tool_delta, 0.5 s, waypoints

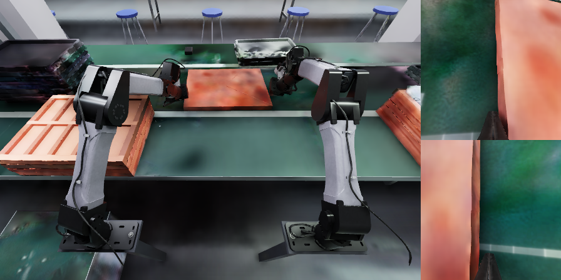R 296 531 705, -19 85 50, 98 21 1, 0. L -145 528 698, 15 68 72, 98 -21 0, 0. Camera 551, -1 79 62, 100 1 0

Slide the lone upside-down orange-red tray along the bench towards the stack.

R496461498509498496500 L499533495492501502500
